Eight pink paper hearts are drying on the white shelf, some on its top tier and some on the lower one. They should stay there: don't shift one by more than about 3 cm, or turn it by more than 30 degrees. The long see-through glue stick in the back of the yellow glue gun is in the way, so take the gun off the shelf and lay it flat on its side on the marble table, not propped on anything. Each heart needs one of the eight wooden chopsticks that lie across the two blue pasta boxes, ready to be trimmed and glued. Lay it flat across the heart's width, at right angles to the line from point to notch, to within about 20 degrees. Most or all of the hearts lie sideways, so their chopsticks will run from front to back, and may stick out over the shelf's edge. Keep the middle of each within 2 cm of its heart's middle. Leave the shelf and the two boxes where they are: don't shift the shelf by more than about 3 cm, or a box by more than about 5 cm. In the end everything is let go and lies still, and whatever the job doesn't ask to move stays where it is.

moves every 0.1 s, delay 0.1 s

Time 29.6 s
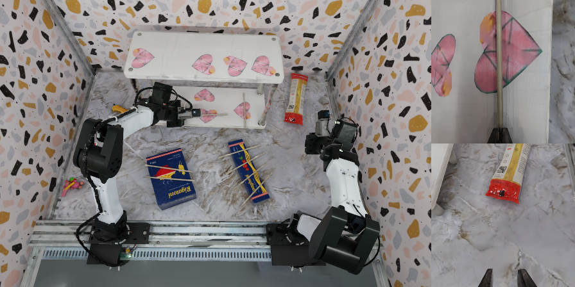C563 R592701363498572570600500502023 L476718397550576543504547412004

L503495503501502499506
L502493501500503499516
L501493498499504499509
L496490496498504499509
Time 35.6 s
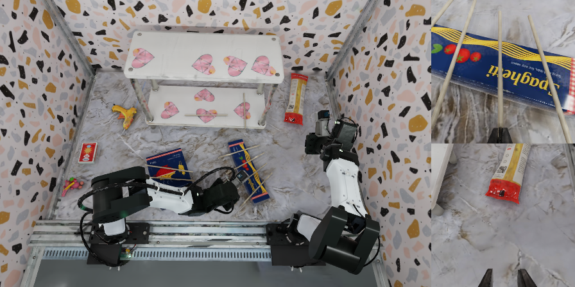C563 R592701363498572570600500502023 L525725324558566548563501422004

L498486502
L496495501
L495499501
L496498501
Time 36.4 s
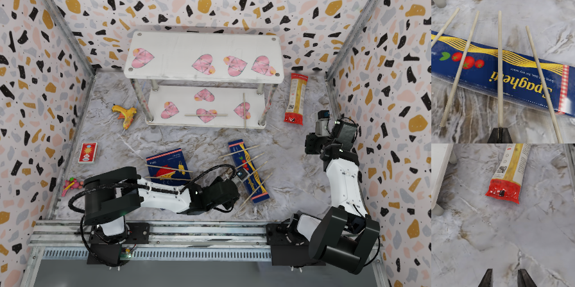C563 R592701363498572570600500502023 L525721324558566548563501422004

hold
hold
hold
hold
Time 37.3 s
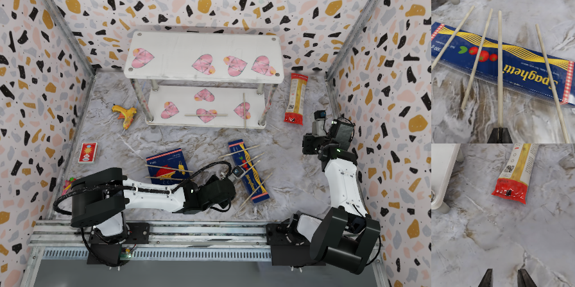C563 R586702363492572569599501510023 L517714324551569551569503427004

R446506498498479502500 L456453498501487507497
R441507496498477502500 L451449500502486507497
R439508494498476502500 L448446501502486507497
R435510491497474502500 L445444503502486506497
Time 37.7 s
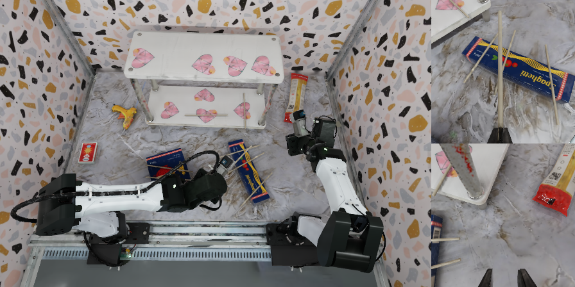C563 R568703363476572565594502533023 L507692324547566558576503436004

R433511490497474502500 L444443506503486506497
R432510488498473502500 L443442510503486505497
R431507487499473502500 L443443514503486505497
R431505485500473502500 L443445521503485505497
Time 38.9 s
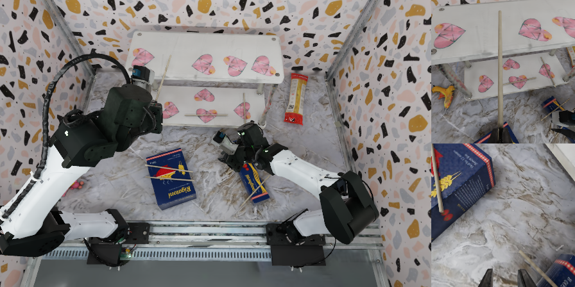C563 R503711344435572522536505593023 L459632359510556582599498489004

R446495480504480504500 L470507564493488503497
R452495481504483504500 L475513558493490502497
R457496481504484504500 L479515555493492501497
R465497485503487503500 L488517547494495501497
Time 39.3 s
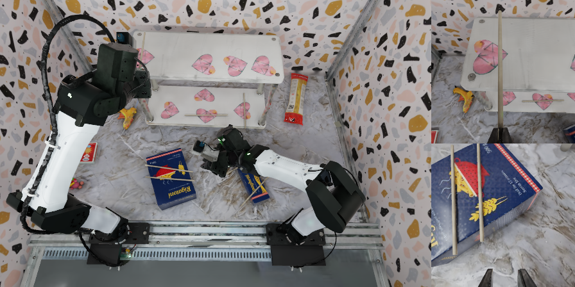C563 R490711338430571513521503598023 L449632375498559581600499503004

R471497488502490502500 L493516543496497500497
R480497494502493502500 L499523529496499500497
R487497496501496502500 L501528520496500501497
R492497499501497502500 L503529513496501501497
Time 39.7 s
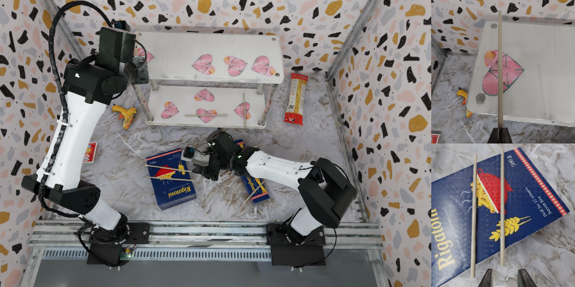C563 R485710335429570510515501599023 L446638384495563578600499507004

R493498499 L502528510496501501497
R493498499 L501516508
R493499499 L501506506
R494499499 L502502505
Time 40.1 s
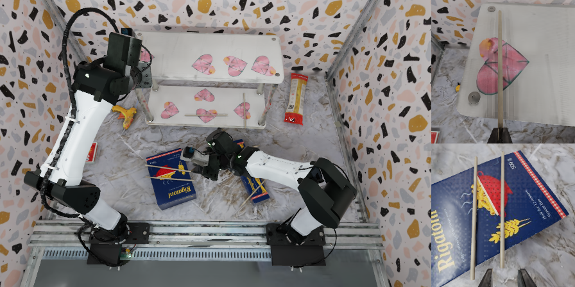C563 R484710336428569509514501599023 L446643385494565576600501507004

R495498499 L502502505
R497498499 L502503505
R498498500 L501504504
L501505504
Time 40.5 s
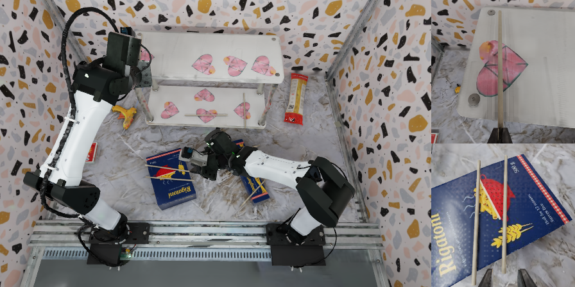C563 R483710335428569508512501599023 L447642386495564576600500507004

L501504503
L500502502
hold
hold
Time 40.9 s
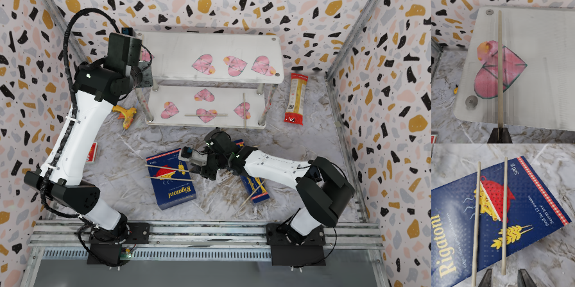C563 R483710335428568508512501599023 L447643387495564577600500507004

hold
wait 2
R498501502501501501500 L498504502
R494502504502502502500 L495507504501499500497
R493508503502502502500 L495510503
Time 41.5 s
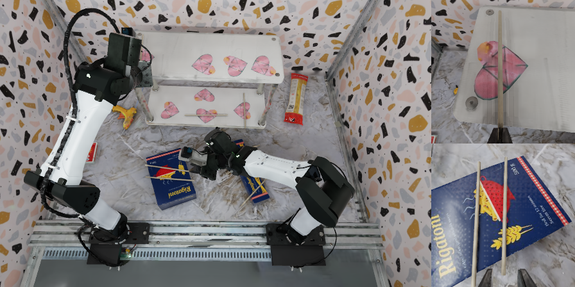C563 R482710336427568509512500599023 L446646387494565576600500507004

R494515502 L497508500500500500497
R498522502500502499500 L500500499501500500514
R501528500499502498500 L500497498501500500506
R504526499498503497500 L499498496500500500516
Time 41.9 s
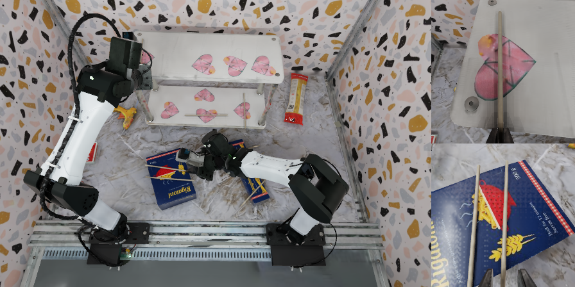C563 R480714336426567508511499599023 L445647388494565575600501507013

R505522498498503497500 L498498493499499501509
R505513499499503498489 L497495486498499501509
R506512499499502497489 L497492480497499501500
R508511498498503497481 L499480477500499500500
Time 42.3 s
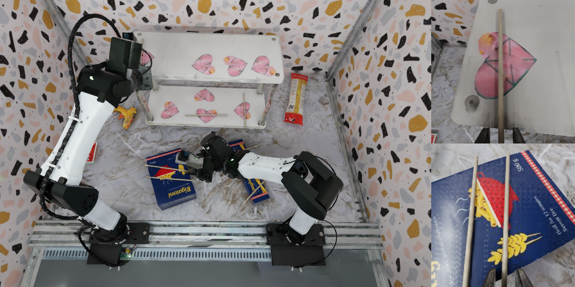C563 R479716336426567508511500599008 L445648386493567574600502507023

R508511498498503496487 L502467477504500499500
R510512497497503495500 L503469482504500499500
R511512496497503494500 L501479487503499499500
R512508495496503494500 L498492491
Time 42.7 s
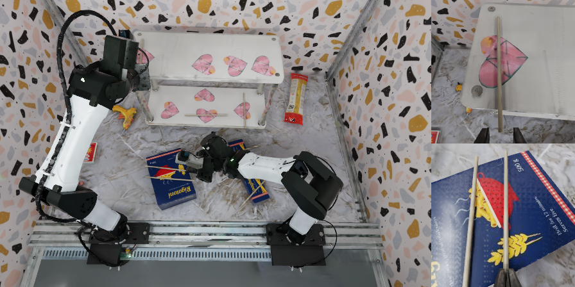C563 R479716336426567508511500599004 L446640382496564577600500506023

R512503495496503494497 L498499494
R510492497498503495497 L498499495
R507482499499502497497 L499498495
R506483500 L499498496
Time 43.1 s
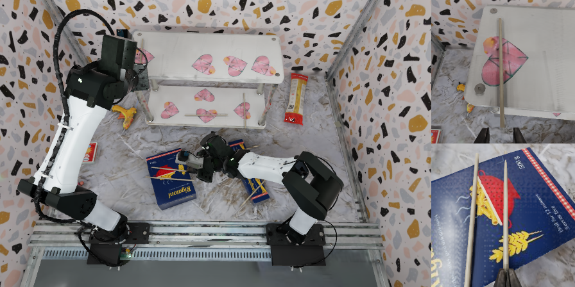C563 R480715335428569507511501599004 L445641381495565576600500507023

R504486501 L500497497
R505493500 L499496499
R506496500 L499497499
R505495500 L500497500
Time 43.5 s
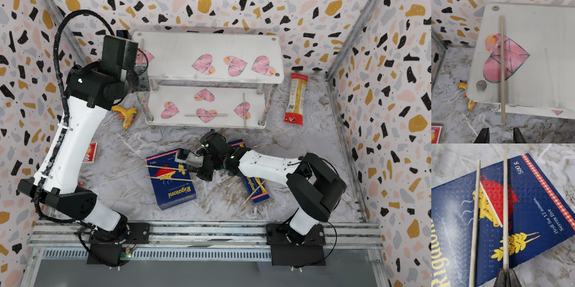C563 R480713335428569507511502599004 L445640380494564576600500508023

R504494501
R503494501
R503497501
R502500501
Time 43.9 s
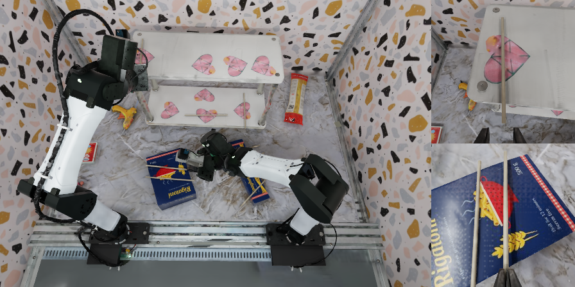C563 R481712335428569508512501599004 L445640380494564576600500508023

R501501501
R501502500
hold
hold
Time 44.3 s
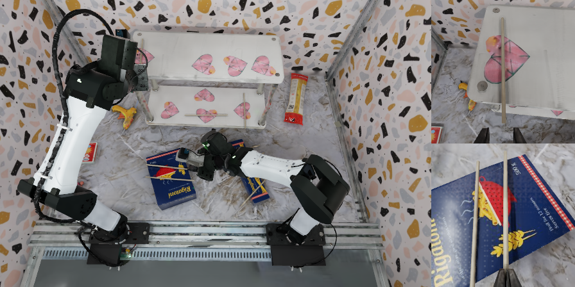C563 R481712335428569509513501599004 L445640380494564576600500508023

hold
R510496499498508498497
R519490498496516495497
R527473495496521495497
R530459492498523496497
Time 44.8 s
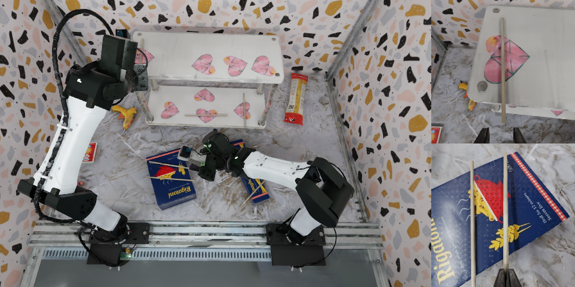C563 R484707335431570515523502597004 L445640380494564576600500508023

R535447493499524497497
R537439495500525497497
R538431501501525499497
R539426504502525500497
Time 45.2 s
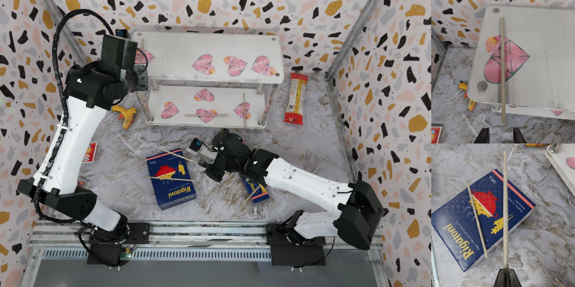C563 R493685333434568532544500590004 L445640380494564576600500508023

R542428510501526500497 L509501498502502499500
R543430514501525499497 L518502496504504499500
R543435524500526499497 L529511490505508498500
R544438532500527499497 L535520486504509498500
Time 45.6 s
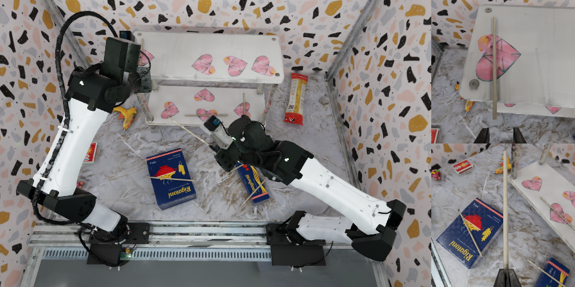C563 R503656335439561550563500578004 L451641378499563578600500502023

R544449548499530499497 L542529483504511497500
R540460557498530498497 L548533482504512497500
R535477565496530496497 L554539478504514496500
R531486569496529496497 L557541476505515495500
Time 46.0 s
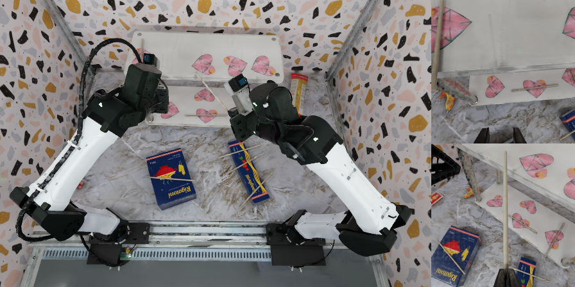C563 R516636352455558568584502554004 L466653369512563576599499485023

R525499565495526496497 L560543473506516494500
R520506561495524496497 L561543471506516493500
R510509550497518498497 L561542470507516491500
R502508544500513499497 L561541469507516490500
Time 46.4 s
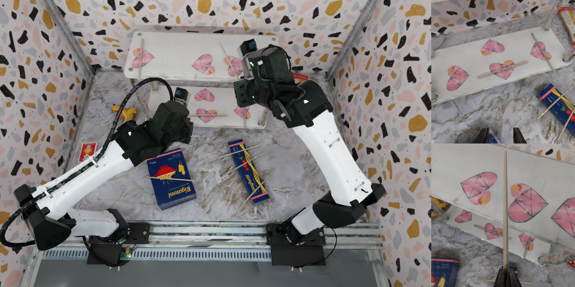C563 R522634372473561574595502532004 L486670355530562572593498463023

R501515529500508499497 L560541468508515489500
R502519520500506499497 L560539467508514488500
R503519514500504498497 L559540466508512488500
R503516511500503498497 L558543465507510489500
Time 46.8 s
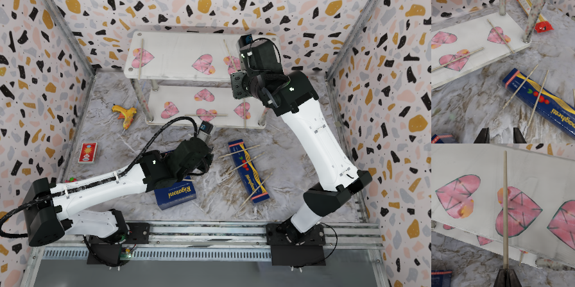C563 R522643377479566572596500528004 L506688339550556566582494443023

R504503509502503500497 L553546462507508490500
R504497509503503501497 L548545460507506490500
R504495508504502501497 L540541459509504490500
R503495507503502501497 L534538459510502490500
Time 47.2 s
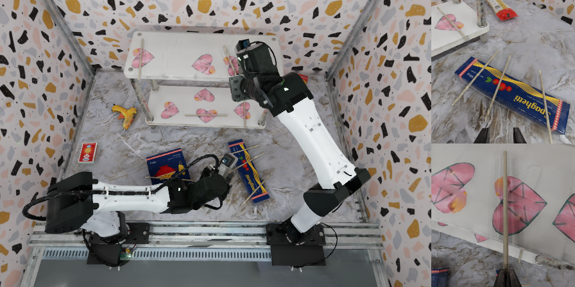C563 R522644378480566572596500527004 L521703324559551562574495433023

R503496507503502501497 L524533462511500491500
R503496506503502501497 L516529466511498492500
R502496506503502500497 L507526474510497495500
R502498504 L501525480508497498500
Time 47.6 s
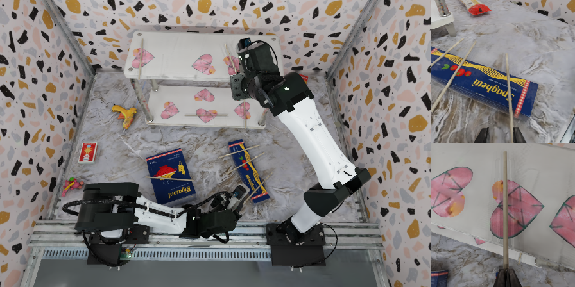C563 R522643379480565574597500526004 L529714308565542563570499428023

R501499502 L496518492505496499500
L493512501503496499500
L491508506502496500500
L491509506501497501500
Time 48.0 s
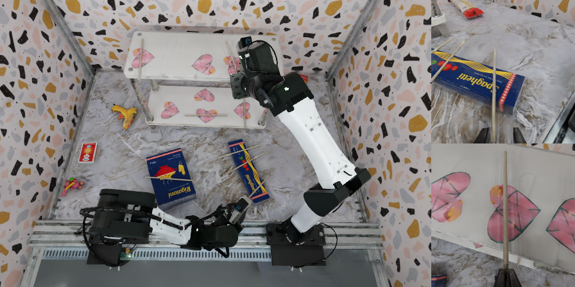C563 R523643380481564575597500525004 L530716305566538565570499429023

L491512505501497502500
L490513505501497503500
L492512503501498503500
L495508503
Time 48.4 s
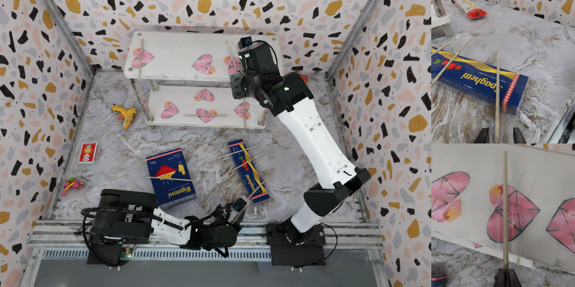C563 R523643380481564575597500525004 L528718306564539566572501430023

L498503501
hold
hold
hold
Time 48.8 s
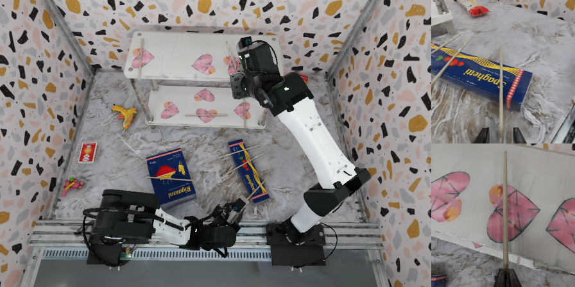C563 R523643380481564575597500525004 L528718306564538567572501430023

hold
R502503500501499501497 L503501501500501499500
R505505501502499502497 L506502502500501497500
R506509500501499501497 L509508504500501497500
R503508501 L510513507
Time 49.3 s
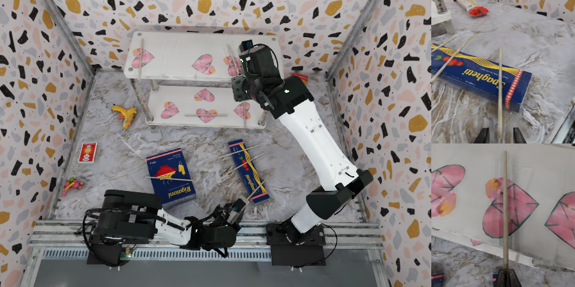C563 R525646379483565574597499524004 L529720306564537567572500431023

R498506501 L510517510500501500500
R497505501500498501497 L511517510
R497504501499498501514 L511512507499502500500
R497505500498498500507 L512507505
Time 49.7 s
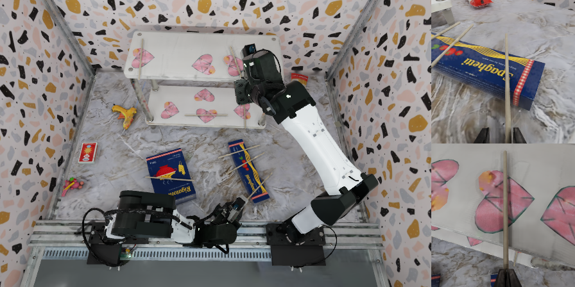C563 R526647379482563575597499524006 L528729310561540568573503432023

R499505498497499500516 L513498502499502498489
R500505496497499499509 L512494500500502498489
R502502490496499499509 L511493499500502498481
R505500484495500498500 L509494499500502499487
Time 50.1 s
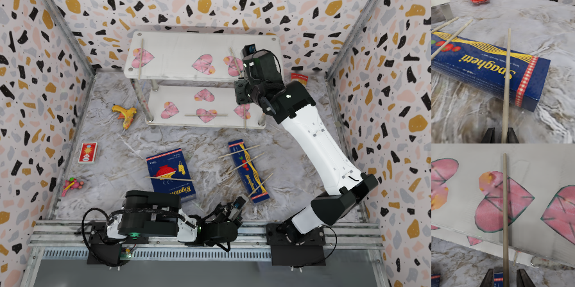C563 R526648379482564575597499524022 L529729311562540568573502432004

R504486481498499500500 L507495499500502500500
R502472480502499502500 L506497499500502502500
R500472485503499503500 L504493499500502502500
R499482489502499502500 L502489499500502503497
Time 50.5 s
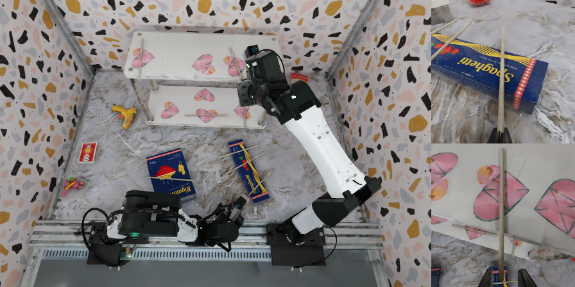C563 R527643374482564575597499525024 L530729311562540568573503432004

R499495494 L505478499500502500497
R498501497 L508465499499502496497
R498501498 L509468499499502495497
R497501498 L508477499499502497497
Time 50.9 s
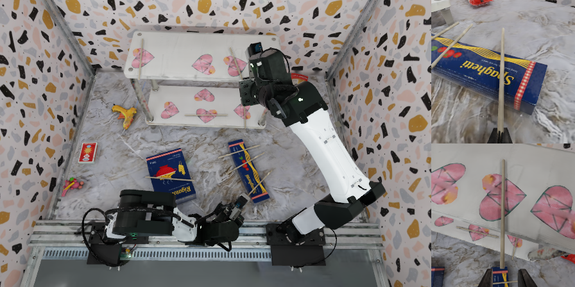C563 R528641373481563575597499525024 L530724310562539568573502432004

R497501499 L505488499
R497501500 L503493500
R498502501 L504491500
R498502502 L505490500
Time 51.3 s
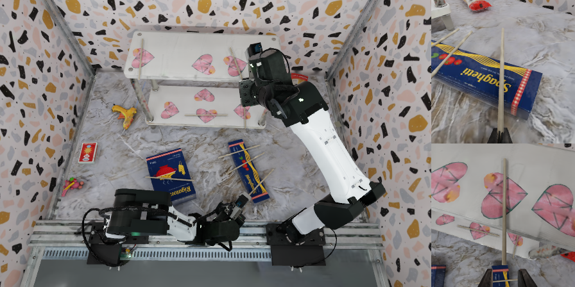C563 R528640372481563575597500525024 L530724310562540567573502431004

R499503502 L505490500
R499502501 L504491500
L502495500
hold
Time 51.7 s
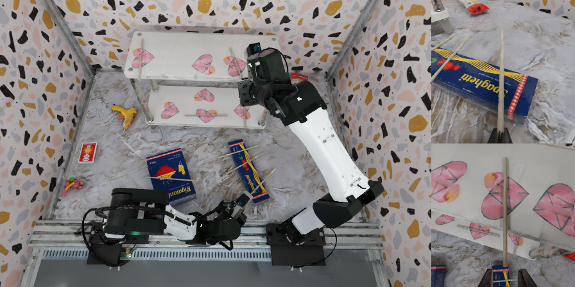C563 R527641373481564575597499525024 L532721310564539566572501431004

hold
hold
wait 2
R498501498501494501500 L488501502500494505497
R496502497502488501500 L475502504499489511497
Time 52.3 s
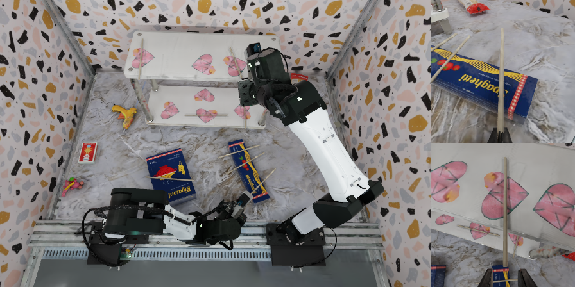C563 R527641373481564574597499525024 L531721310563540566572502431004

R500509495502483500500 L469487505499485512497
R504511494503481500500 L467473505500482510497
R510514494504479499500 L468459504502481507497
R509517495505476498500 L466453504503481507497
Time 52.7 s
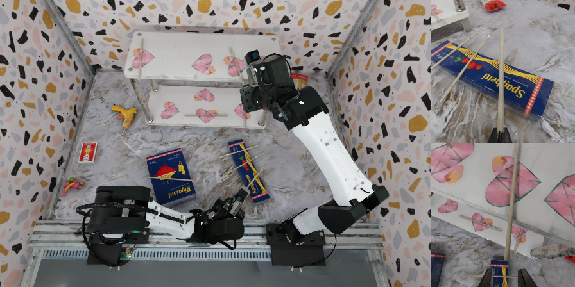C563 R530649371472567569592497540024 L525709312550545574582505443004

R509524496506473497500 L463447507504481507497
R508530496506471496500 L462442510506481506497
R508534497506468494500 L462437513507482506497
R507535497507466494500 L462434515508482505497
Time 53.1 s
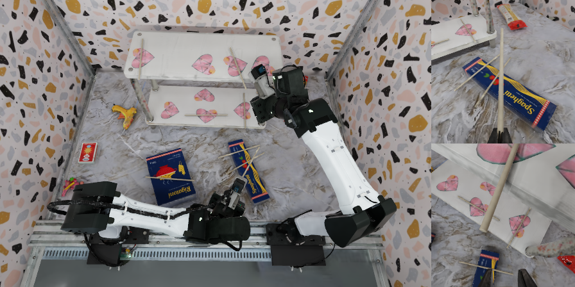C563 R536661370463569562582493556024 L520689314539543581589504455004

R506538497508463493500 L463432522508483505497
R505543494509461492500 L464430527508483505497
R503545492510458491500 L465431536507483505497
R502549492510457490500 L467432542506482505497
